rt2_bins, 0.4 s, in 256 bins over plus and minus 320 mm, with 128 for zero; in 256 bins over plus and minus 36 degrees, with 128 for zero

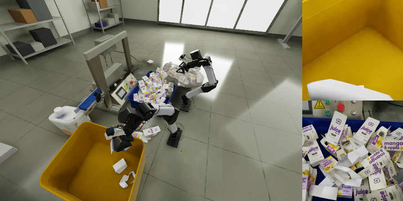R 143 -224 440, 85 -2 -53, 2 -100 7, 95. L 248 622 405, 41 66 -63, 85 -53 0, 77. Camera -44 810 1017, 30 -65 -70, -91 -42 0

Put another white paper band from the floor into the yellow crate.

0 128 128 128 128 128 128 0 128 128 128 128 128 128 15
